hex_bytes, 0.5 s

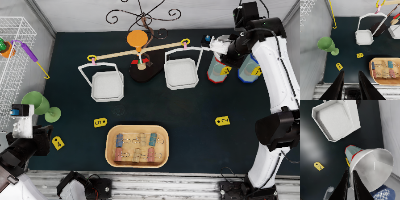R 233 664 439, -13 94 30, 36 -24 90, 9. L -363 597 166, 2 71 71, 100 0 -3, 30. Camera 876, -6 92 39, 100 7 0

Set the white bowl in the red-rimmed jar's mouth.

7EB80E8007F8805801B43800800800800800800A84
